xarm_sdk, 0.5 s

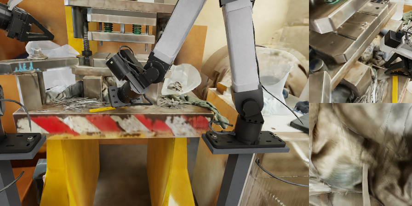R 232 37 17, 75 34 -56, 41 -91 0, 22. L 175 221 232, 55 -75 -38, -83 -53 -16, 28. Camera -417 6 274, 92 -14 -37, -13 -99 6
right.set_servo_cartesian([231.6, 36.7, 17.4, -179.9, -55.7, 24.4])
right.set_gripper_position(203)
left.set_servo_cartesian([175.2, 221.3, 232.3, -156.5, -65.7, -79.1])
left.set_gripper_position(262)

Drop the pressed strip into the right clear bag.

right.set_servo_cartesian([240.1, 36.9, 13.4, -180.7, -55.1, 24.3])
right.set_gripper_position(204)
left.set_gripper_position(269)
